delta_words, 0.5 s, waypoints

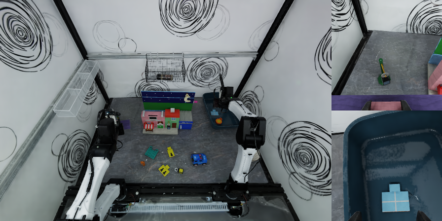R 393 754 693, 5 75 66, 99 3 -10, 57. L -285 627 432, -22 44 87, 97 5 22, 28. Camera 890, 0 77 64, 100 0 0

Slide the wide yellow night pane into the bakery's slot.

R left 129 up 9 near 166 tipnear 11 cw 12 tipleft 23 open 1 L right 0 tipaway 0 close 28
